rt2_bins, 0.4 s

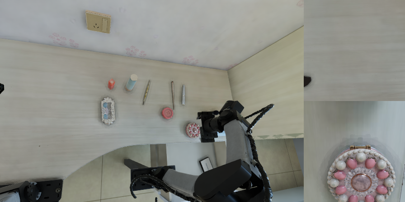R 207 -451 78, 0 -16 -99, -100 1 0, 93. L 279 269 309, 47 -2 -88, -4 -100 1, 93. Camera 146 8 705, 27 -32 -91, -4 -95 32

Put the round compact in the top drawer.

0 128 128 128 129 127 127 1 128 128 128 128 128 128 0
